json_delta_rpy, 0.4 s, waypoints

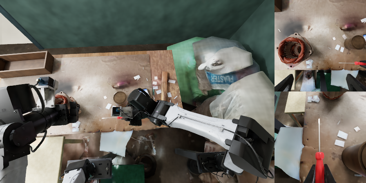R 226 138 84, -1 68 -73, 100 -2 -3, 16. L 240 337 254, 48 0 -88, 1 -100 0, 94. Camera 113 78 727, 35 -2 -94, -5 -100 0

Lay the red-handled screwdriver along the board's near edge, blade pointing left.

{"right": {"position": {"x": -13.5, "y": 16.5, "z": -33.4}, "rotation": {"roll": -0.4, "pitch": -0.8, "yaw": 0.2}, "grip": 0.02}, "left": {"grip": 1.00}}
